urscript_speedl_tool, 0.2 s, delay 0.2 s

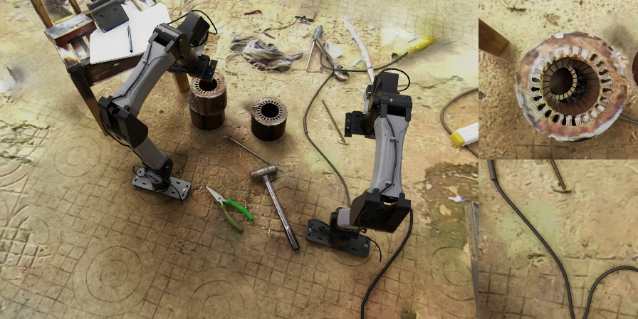R 360 863 614, 6 93 36, 99 -1 -15, 80. L -133 833 824, 12 89 43, 95 1 -30, 92. Camera 1135, 0 86 52, 100 0 0

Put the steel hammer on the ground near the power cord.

speedl(in_tool([-0.050, -0.107, 0.028, 0.01, -0.17, -0.20]), a=5) # right
rq_move(53) # right
speedl(in_tool([0.000, 0.000, 0.000, 0.00, 0.00, 0.00]), a=5) # left
rq_move(0) # left
